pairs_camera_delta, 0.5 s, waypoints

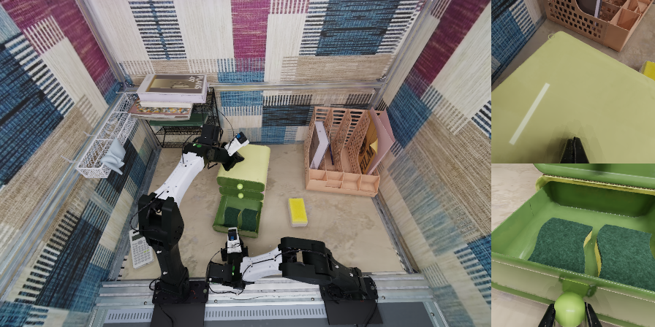R -45 304 867, -5 -51 86, 100 -7 1, 23. L -19 -19 869, 70 10 71, 44 71 -54, 0. Camera 906, -2 -63 -78

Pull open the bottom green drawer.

R: position x=+4 y=+9 z=-8 rotation rx=-0.5 ry=+0.0 rz=-0.6 grip=-16 | L: position x=+2 y=+9 z=+6 rotation rx=-2.2 ry=+0.3 rz=+0.4
